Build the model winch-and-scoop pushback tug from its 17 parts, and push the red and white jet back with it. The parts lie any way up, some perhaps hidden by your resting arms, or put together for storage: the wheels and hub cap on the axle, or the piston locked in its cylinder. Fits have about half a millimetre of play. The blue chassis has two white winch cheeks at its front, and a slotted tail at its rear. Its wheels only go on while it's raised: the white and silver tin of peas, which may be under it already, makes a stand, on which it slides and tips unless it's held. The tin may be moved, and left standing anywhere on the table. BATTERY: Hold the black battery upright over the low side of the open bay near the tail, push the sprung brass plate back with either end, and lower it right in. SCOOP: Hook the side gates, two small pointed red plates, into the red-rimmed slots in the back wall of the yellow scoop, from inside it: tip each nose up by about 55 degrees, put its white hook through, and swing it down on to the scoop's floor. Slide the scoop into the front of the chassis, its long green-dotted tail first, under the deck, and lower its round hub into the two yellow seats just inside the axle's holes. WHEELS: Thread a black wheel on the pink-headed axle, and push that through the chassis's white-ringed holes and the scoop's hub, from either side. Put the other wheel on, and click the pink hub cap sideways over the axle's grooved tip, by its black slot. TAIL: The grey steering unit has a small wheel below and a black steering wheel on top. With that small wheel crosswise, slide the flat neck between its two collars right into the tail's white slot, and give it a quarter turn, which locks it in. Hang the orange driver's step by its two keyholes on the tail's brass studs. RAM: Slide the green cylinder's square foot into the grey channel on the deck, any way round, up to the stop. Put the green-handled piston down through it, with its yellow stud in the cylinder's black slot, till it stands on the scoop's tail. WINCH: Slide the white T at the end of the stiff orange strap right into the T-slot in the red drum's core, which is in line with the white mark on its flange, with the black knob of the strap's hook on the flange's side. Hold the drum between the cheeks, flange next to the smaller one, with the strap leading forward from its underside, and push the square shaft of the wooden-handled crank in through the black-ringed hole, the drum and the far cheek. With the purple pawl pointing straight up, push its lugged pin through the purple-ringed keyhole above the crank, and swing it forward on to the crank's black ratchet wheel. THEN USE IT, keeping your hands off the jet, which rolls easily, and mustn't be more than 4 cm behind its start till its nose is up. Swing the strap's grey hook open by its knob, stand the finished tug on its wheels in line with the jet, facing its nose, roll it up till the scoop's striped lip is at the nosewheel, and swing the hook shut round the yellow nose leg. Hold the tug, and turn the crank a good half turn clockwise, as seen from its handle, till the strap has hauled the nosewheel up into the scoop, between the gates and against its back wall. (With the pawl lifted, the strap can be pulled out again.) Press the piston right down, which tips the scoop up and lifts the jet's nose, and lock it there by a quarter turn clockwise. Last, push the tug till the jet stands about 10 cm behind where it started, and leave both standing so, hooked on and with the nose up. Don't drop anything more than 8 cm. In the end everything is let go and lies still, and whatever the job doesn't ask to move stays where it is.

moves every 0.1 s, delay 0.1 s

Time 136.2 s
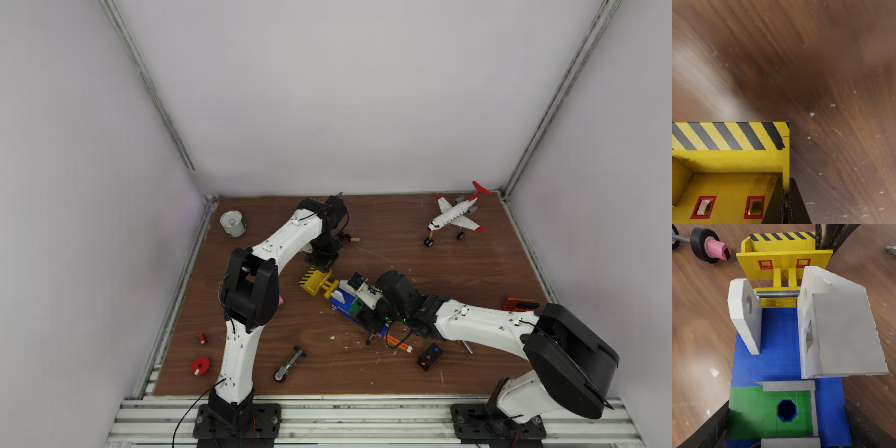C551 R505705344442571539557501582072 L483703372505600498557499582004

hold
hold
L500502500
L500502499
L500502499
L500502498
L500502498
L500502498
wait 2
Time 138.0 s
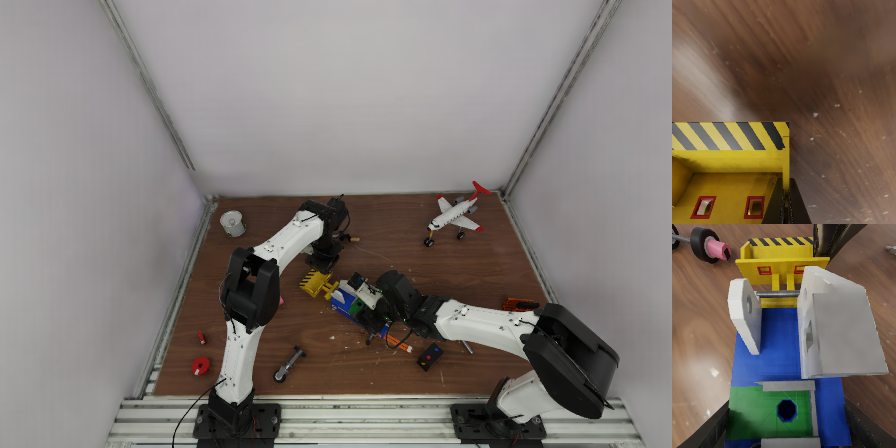C551 R505705344442571539557501582072 L484704371504600497557500582004

L508498495
L507498496
L506497496
L507497496
L506497496
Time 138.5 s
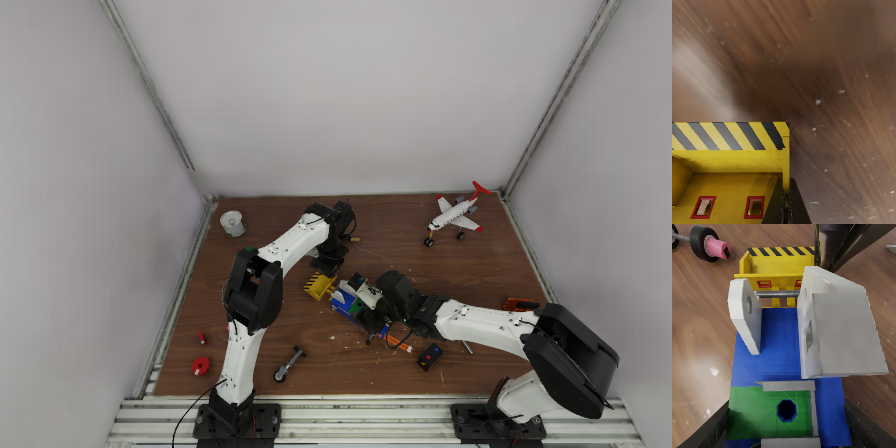C551 R506705344442572539557501582072 L487705369503600497557501582004

R499498501 L506498496
R499498501 L505500496
R499498501 L504500498
R499498501 L503500499
R499498502 L502501500
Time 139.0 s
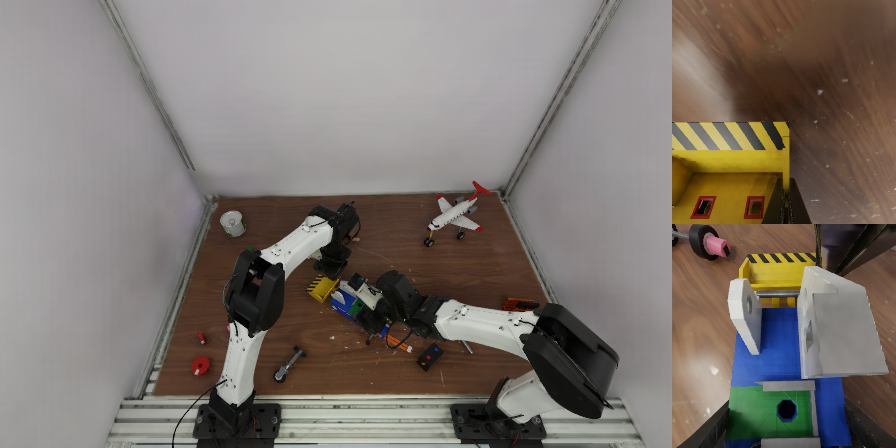C551 R506705344442572539557501582072 L489705367503600497557500582004

R499498502
R499498501
R499498501
R499498501
R499498501
R499498501
R499498501
R499498501
R499498501
R499498501
hold
L500500500500500500515
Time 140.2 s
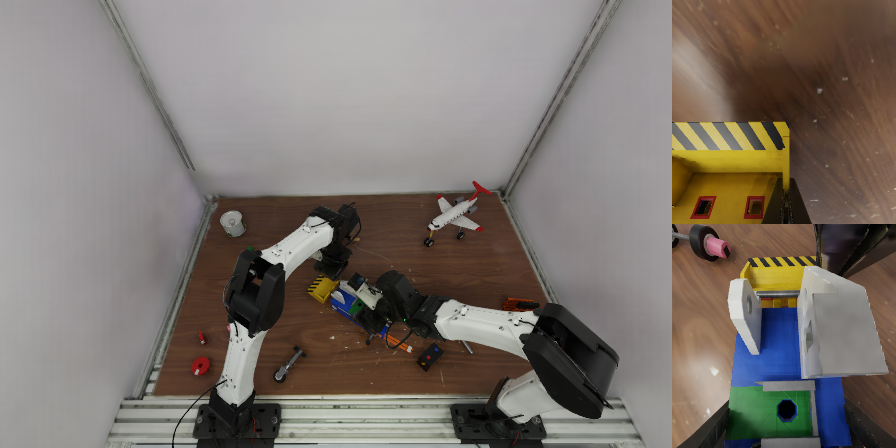C551 R505705344442572539557501582072 L490706367504600497557500582004

L500500500500500500515
L500500500500500500511
hold
hold
hold
